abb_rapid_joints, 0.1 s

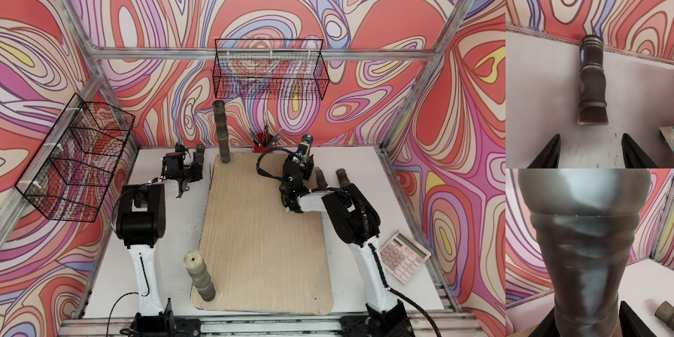R joints 28 137 82 51 55 3, 570 -158 135, 89 -46 -3, -46 -89 0, 53. L joints 1 125 77 12 9 -12, 572 286 52, 79 -15 -60, 2 -96 26, 55. Camera -112 61 894, 63 -2 -78, -2 -100 1
T_ROB_R: MoveAbsJ [27.8,136.6,82.4,51.1,54.8,3.0], vmax, fine, tool0;
T_ROB_R: g_MoveTo 53.3;
T_ROB_L: MoveAbsJ [0.7,125.4,76.9,11.8,9.2,-11.9], vmax, fine, tool0;
T_ROB_L: g_MoveTo 55.4;

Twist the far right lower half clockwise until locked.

T_ROB_R: MoveAbsJ [27.7,135.2,81.8,53.2,53.6,2.9], vmax, fine, tool0;
T_ROB_R: g_MoveTo 55.1;
T_ROB_L: g_MoveTo 55.5;
